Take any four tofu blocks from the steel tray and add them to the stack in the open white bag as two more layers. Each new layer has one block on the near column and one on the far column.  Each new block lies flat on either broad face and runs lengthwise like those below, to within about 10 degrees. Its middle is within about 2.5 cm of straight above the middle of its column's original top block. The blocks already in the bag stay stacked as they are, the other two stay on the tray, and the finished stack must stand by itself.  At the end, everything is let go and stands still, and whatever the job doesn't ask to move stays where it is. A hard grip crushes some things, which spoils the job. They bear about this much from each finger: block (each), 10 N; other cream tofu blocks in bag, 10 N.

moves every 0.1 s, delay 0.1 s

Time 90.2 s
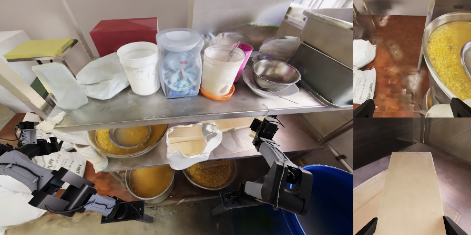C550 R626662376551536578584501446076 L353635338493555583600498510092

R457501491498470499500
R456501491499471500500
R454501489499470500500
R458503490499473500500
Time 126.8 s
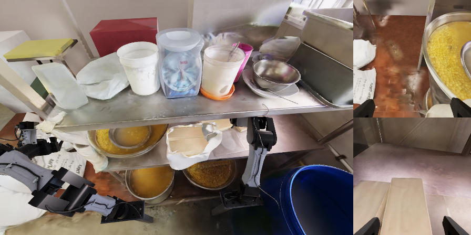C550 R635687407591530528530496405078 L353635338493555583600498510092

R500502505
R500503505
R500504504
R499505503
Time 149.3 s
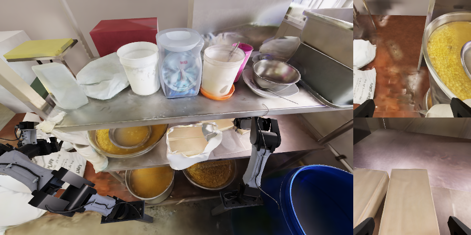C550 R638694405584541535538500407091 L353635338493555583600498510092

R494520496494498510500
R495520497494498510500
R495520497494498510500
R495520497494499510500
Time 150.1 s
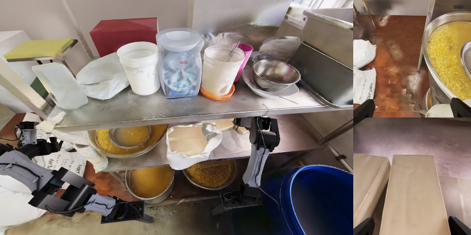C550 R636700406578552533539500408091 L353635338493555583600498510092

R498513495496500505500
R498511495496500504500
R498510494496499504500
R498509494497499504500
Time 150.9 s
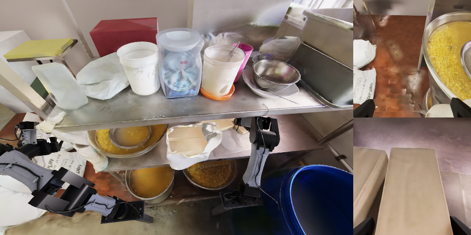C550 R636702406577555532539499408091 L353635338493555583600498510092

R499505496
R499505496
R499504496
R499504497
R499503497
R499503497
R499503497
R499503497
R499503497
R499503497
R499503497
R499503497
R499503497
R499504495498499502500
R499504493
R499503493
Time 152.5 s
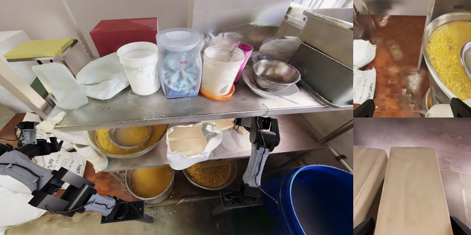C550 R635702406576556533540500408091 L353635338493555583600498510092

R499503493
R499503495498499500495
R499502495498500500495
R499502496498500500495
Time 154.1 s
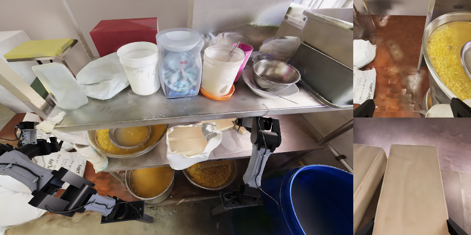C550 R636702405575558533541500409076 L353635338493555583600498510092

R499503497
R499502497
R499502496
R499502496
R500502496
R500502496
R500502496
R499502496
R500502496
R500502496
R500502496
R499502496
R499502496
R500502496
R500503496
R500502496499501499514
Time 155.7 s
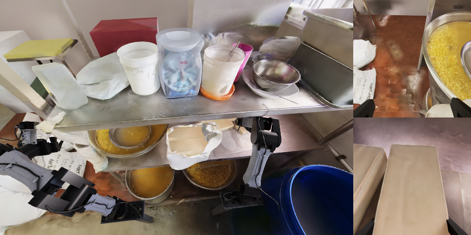C550 R636702405575558534541500409076 L353635338493555583600498510092

R500502496499501499512
R500502497499501499507
hold
hold
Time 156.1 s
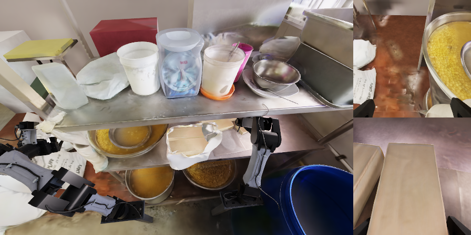C550 R636703404575558533540500408088 L353635338493555583600498510092

hold
R500500500499502499500
hold
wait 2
R499500502498501500495
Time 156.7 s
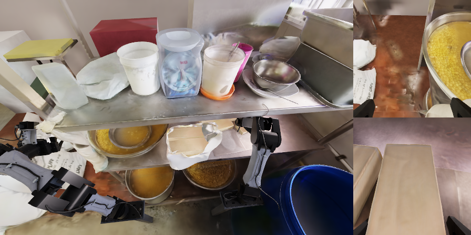C550 R636702403576557532539500408088 L353635338493555583600498510092

R499500502499501500495
R500500502499500500495
R500500501499500499495
R500500501500500499495
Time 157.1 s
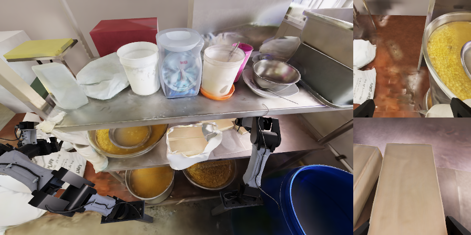C550 R636702404575558531538499408083 L353635338493555583600498510092

R501501500500500499495
R501501500500500499495
R501501500500500499495
R501501500500501500495
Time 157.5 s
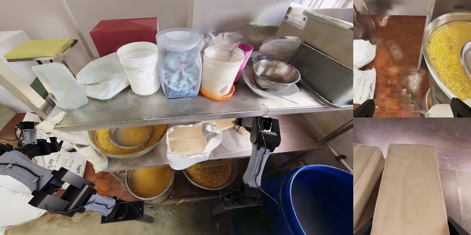C550 R636702404576558531539499408079 L353635338493555583600498510092

R501501499500501500495
R501501499500501500495
R500502499501500500495
R500502499501500500495
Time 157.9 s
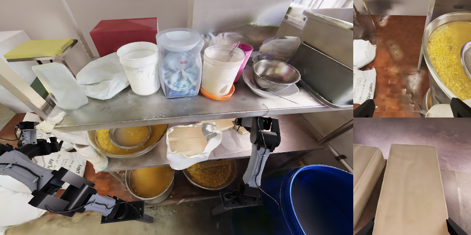C550 R636702404576557531538498408076 L353635338493555583600498510092

R500502499501500500495
R500502499500500501508
R500502499
R500502499
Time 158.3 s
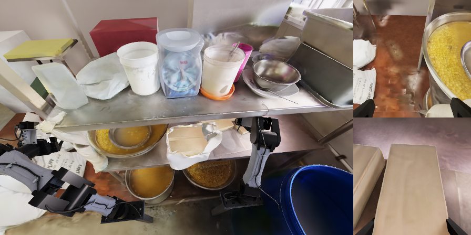C550 R636702404576557531538498408076 L353635338493555583600498510092

R500502499
R500502499
R500502499
R500502499
R500502499
R500502499
R499502499
R499502499
R499502499
R499502499
R499500499
R499498499500500500500
R500494499500500499500
R500491499501500498500
R502487501502499495500
R503483502503498492500
R504479503504496490500
R505476504504495488500
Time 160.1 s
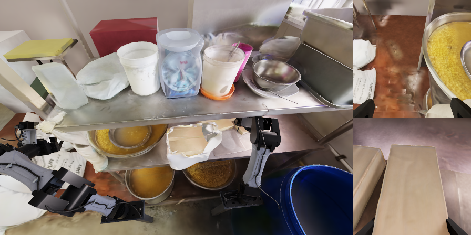C550 R636702404577556532539499408076 L353635338493555583600498510092

R506473503505493487500
R506471502505492487500
R506470498505491488500
R506469496503489489500
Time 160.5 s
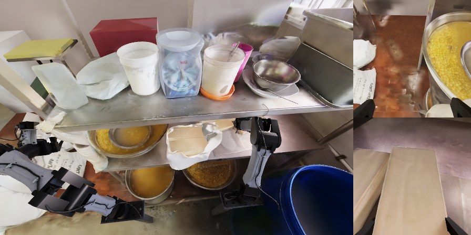C550 R634700405577548541546501411076 L353635338493555583600498510092

R505467491502488490500
R504465489501487491500
R503462488502487493500
R502457491504486493500
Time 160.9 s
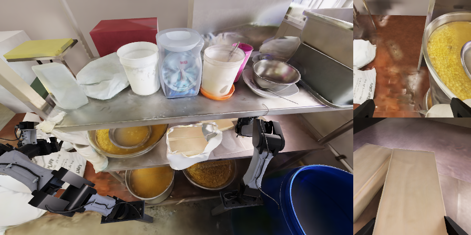C550 R632700401573547549557498418077 L353635338493555583600498510092

R502453497507488494500
R503449503510490493500
R504446508512491493500
R503446511512491493500
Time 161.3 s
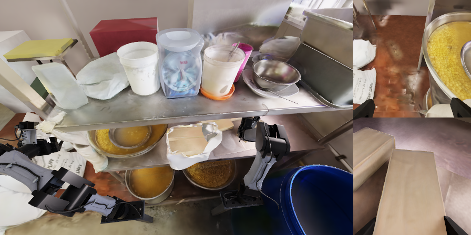C550 R631701394568551553564494423077 L353635338493555583600498510092

R502444511513491493500
R501443512513491493500
R501443513513491493500
R502442516514492493500
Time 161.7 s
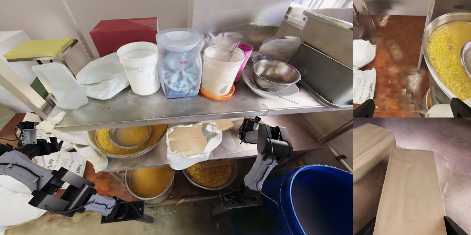C550 R630701391564553555568494427076 L353635338493555583600498510092

R503442519514493492500
R503442520515494492500
R504442520515495492500
R503442520515495492500
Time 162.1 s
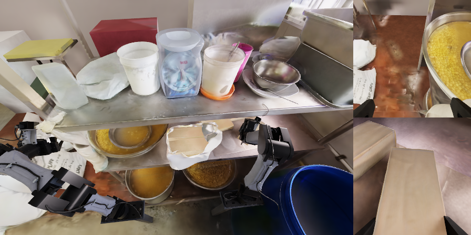C550 R630701391564554556569494427076 L353635338493555583600498510092

R503443520515495492500
R504444520516496492500
R506445520517498493500
R507449518518501493500
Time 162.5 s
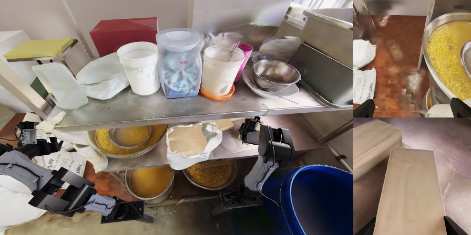C550 R629699391560554558573491432076 L353635338493555583600498510092

R509455516517503494500
R508465514515503495500
R509471513513503496500
R508474512512503496500
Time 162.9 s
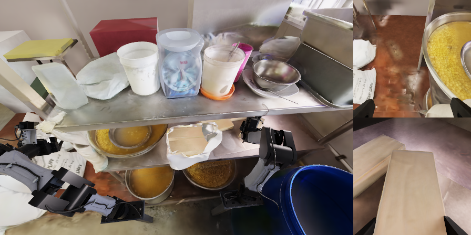C550 R629693393561550562573494432076 L353635338493555583600498510092

R507477511511503497500
R505481509509502497500
R503488506507501498500
R502494503504501500500
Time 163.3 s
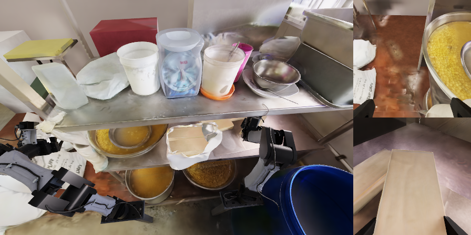C550 R631688395563544564572496431076 L353635338493555583600498510092

hold
hold
R499502500
R499502500
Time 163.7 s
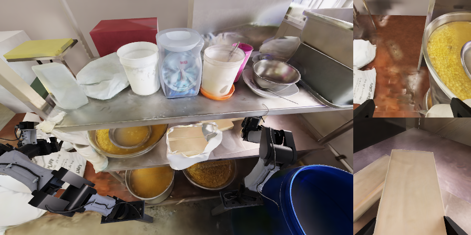C550 R631687396564542564571498430076 L353635338493555583600498510092

R499502500
R499502500
R499502500
R499502500
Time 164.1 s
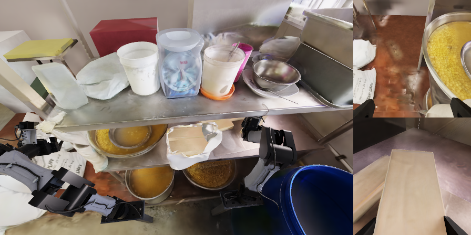C550 R631687396564542564571499430076 L353635338493555583600498510092

R499502500
R499502500
R499502500
R500502499
R500503499
R499503499
R499503500
R499503499
R500503499
R499503499
R499502500
R499502499
R499502500
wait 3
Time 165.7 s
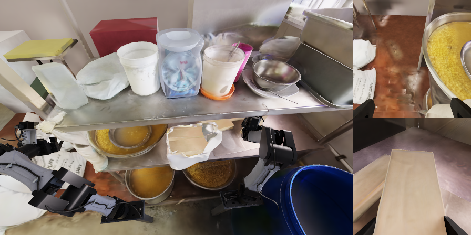C550 R631687396564542564571498430076 L353635338493555583600498510092

hold
R497498499500497500500
R495496498500495500500
R491493496500492500500
R488489493500490499500
R484486489499486499500
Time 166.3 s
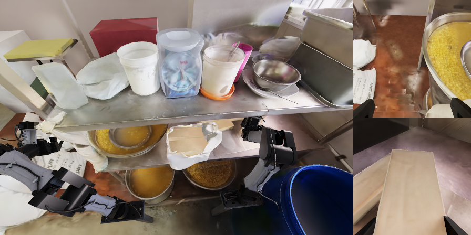C550 R629685397560542568575501434076 L353635338493555583600498510092

R481488486498484498500
R477490485497481498500
R474492485497479498500
R470493484497477499500
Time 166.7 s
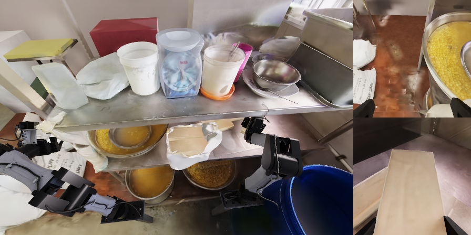C550 R625678393550540577583501445076 L353635338493555583600498510092

R467492484498476499500
R464490484498475498500
R462490484499474498500
R459490484499474498500
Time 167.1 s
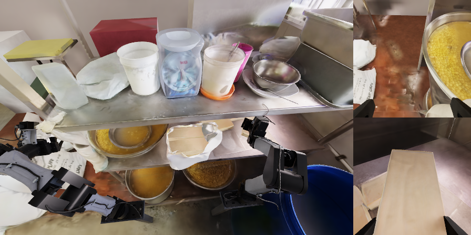C550 R617671388535539585592501462076 L353635338493555583600498510092

R457491483500473498500
R455492482500473499500
R454493481500473499500
R452494480500473499500
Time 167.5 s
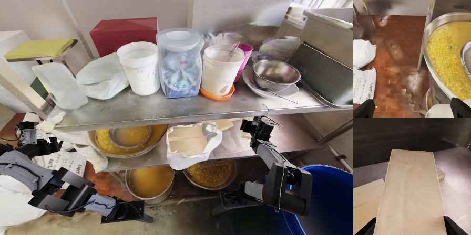C550 R608664383517535592598501481076 L353635338493555583600498510092

R451495479501472499500
R449496479501472500500
R448498479501472500500
R459504485499478501500
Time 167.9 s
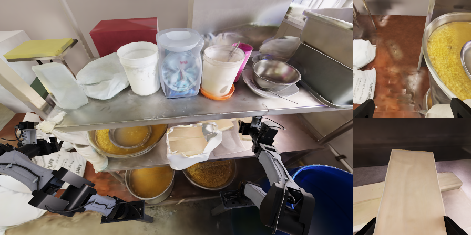C550 R598657377501531595600500499076 L353635338493555583600498510092

R458505484499478501500
R455506483499477501500
R460507486499479501500
R454504484500477501500
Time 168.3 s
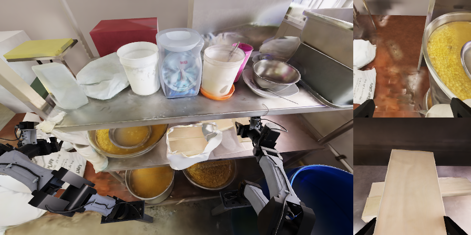C550 R589653372486529595599500515076 L353635338493555583600498510092

R450504483500475501500
R456507485499478502500
R452506483500476502500
R450506482500476502500
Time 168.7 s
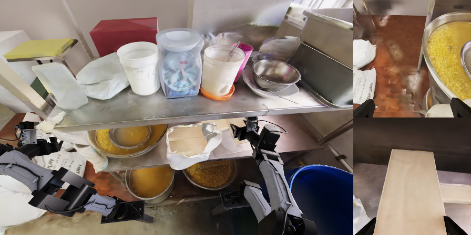C550 R580650368474526593596500527076 L353635338493555583600498510092

R456508484499479502500
R452508482499477502500
R451510481499477502500
R457512484498479502500
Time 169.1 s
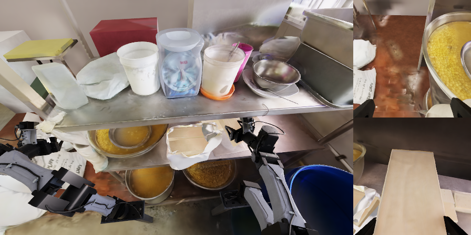C550 R568647363458523588590499543076 L353635338493555583600498510092

R454513482498478502500
R453513481497477502500
R459514483497480501500
R457514482497479502500
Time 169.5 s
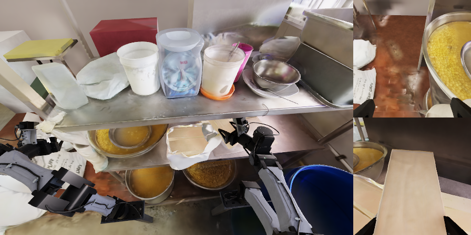C550 R558646359446521581583498556076 L353635338493555583600498510092

R455514482497478502500
R461514484497481501500
R459513484497480501500
R457513485497479501500
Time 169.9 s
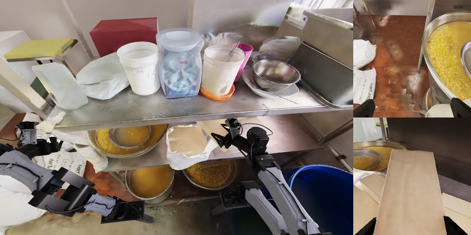C550 R547645354433521571572499569076 L353635338493555583600498510092

R464513488497482501500
R461512490497481501500
R459509491498480501500
R452506491499476500500
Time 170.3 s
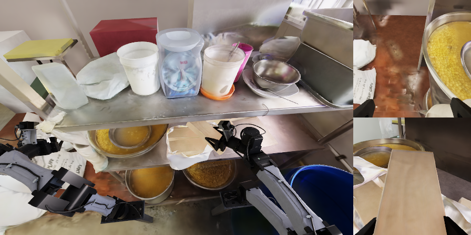C550 R536648350423524559561501579076 L353635338493555583600498510092

R450501492500475500500
R453495496502475501500
R455488498506474502500
R459486503507474503500
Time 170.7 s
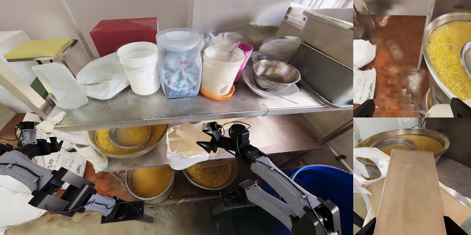C550 R524653349414530542546506589076 L353635338493555583600498510092

R462488505507473503500
R472490501507478504500
R479493501506479503500
R483494500505480503500
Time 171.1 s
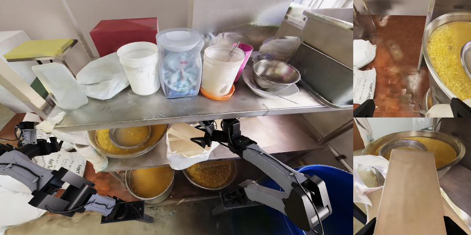C550 R518651353410529532534504594076 L353635338493555583600498510092

R485495502503482503500
R488499502501484503500
R492503500500485502500
R492504500499485502500
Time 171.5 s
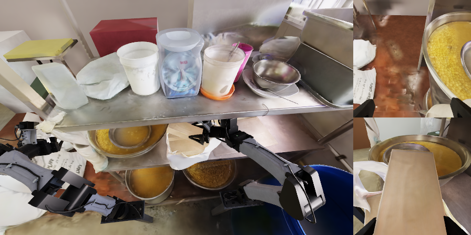C550 R515649356407527526527500596076 L353635338493555583600498510092

R492505498499486502500
R493507496497486501500
R493509496496485501500
R493510496495485501500
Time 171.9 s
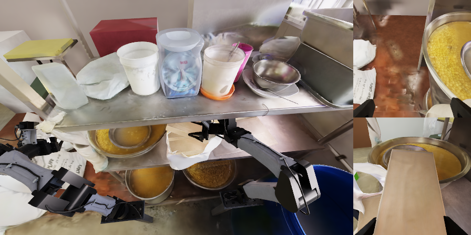C550 R514647359406526523522497597076 L353635338493555583600498510092

R494511493494487501500
R495512489493488501500
R495512486493489502500
R495512487493489502500
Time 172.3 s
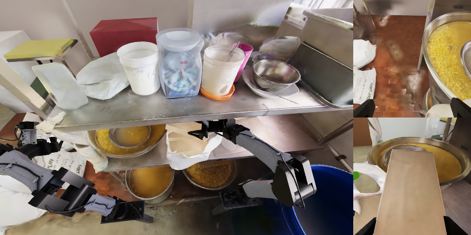C550 R514647361406526521520495598076 L353635338493555583600498510092

R495511487493489502500
R495511487493489502500
R496510488493490502500
R497506489494492502500
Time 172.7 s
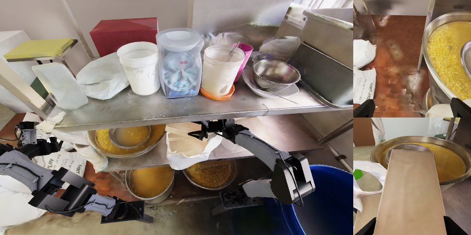C550 R513650360405527516517499599076 L353635338493555583600498510092

R497501490497494502500
R498497492498495502500
R498497494499497502500
R499498496
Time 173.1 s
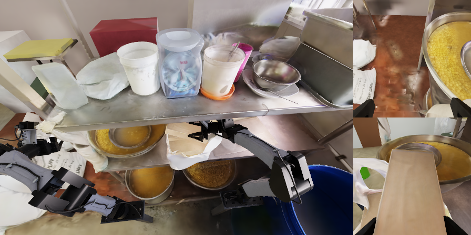C550 R513650358404526512513501599076 L353635338493555583600498510092

hold
hold
hold
hold
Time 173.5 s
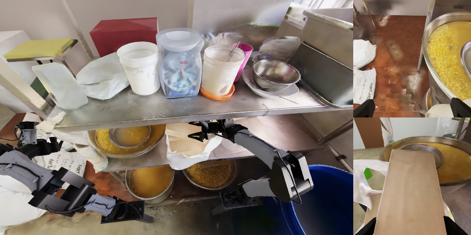C550 R513650357404526510511502599076 L353635338493555583600498510092

R500505500499500496500
R499509500499500493500
R499513501498501489500
R499518503498501486500
R498523502497501485500
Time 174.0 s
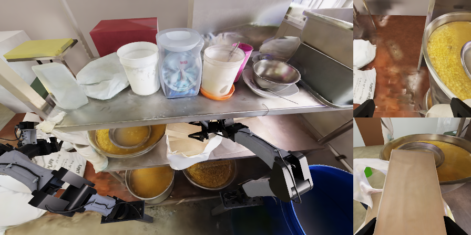C550 R513650358405530510511501599076 L353635338493555583600498510092

R498527500497501484500
R499528498496501485500
R499526497497500486500
R499520498498500489500
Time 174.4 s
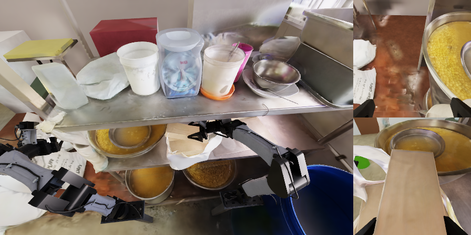C550 R512654358409540510512501599076 L353635338493555583600498510092

R499517498498500491500
R498516498498499493500
R498513498499499494500
R498513498499499496500
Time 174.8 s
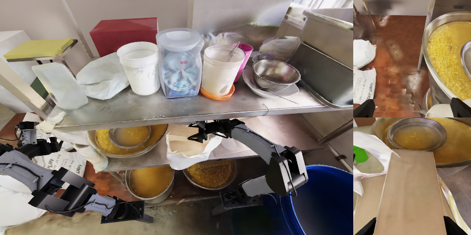C550 R513658358412546511513501599076 L353635338493555583600498510092

R498512497499499497500
R498512496499499497500
R498512496499499497500
R498512496499499497500
R497512496499499497500
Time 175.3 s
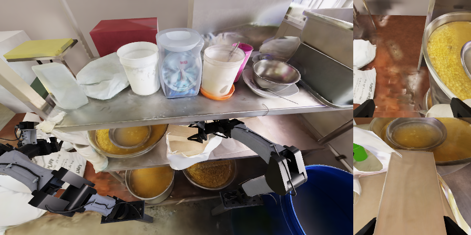C550 R513659359413547511513501599076 L353635338493555583600498510092

R497512496499498497500
R498511496
R500510497
R501508498
